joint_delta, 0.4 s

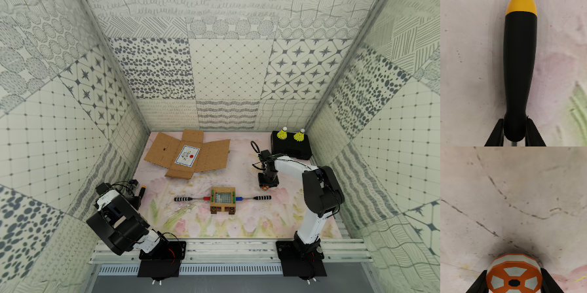R joints 18 106 68 -53 -1 19, 305 -205 20, -3 0 -100, -2 -100 0, 47. L joints 51 84 43 -38 16 50, 199 482 28, 31 -2 -95, 0 -100 2, 20. Camera -94 53 859, 63 0 -77, 0 -100 0

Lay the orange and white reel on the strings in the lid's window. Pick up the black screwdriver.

R584450745275503588489 L503444612342503503487
